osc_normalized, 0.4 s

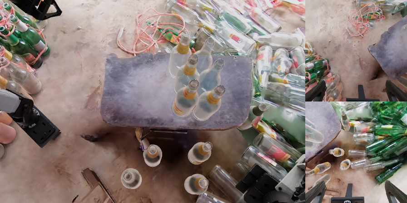R 270 -358 530, 46 -2 -89, 0 -100 2, 93. L 273 360 538, 49 1 -87, 4 -100 0, 93. Camera 102 -176 1076, 26 23 -94, 66 -75 0

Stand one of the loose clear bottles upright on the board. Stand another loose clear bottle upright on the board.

[0.092, 0.063, -0.117, -0.023, -0.126, 0.013, -0.73, -0.046, -0.153, -0.082, 0.010, -0.077, -0.092, -0.73]
